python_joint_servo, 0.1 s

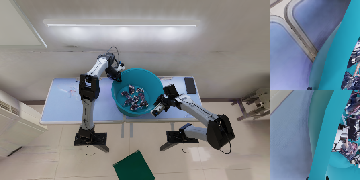R joints 28 68 37 -33 -20 -106, 207 -134 86, 21 50 -84, 60 62 51, 15. L joints -14 132 113 -71 28 17, 416 123 75, -11 -46 -88, -49 -74 45, 12. Camera -175 41 991, 49 -3 -87, -2 -100 2
right.servo_j([0.492, 1.185, 0.648, -0.574, -0.349, -1.852])
right.gripper.move(0.015)
left.servo_j([-0.251, 2.307, 1.977, -1.237, 0.491, 0.298])
left.gripper.move(0.012)

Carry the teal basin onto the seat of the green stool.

right.servo_j([0.491, 1.189, 0.647, -0.581, -0.347, -1.835])
right.gripper.move(0.000)
left.servo_j([-0.252, 2.293, 1.978, -1.245, 0.481, 0.298])
left.gripper.move(0.000)
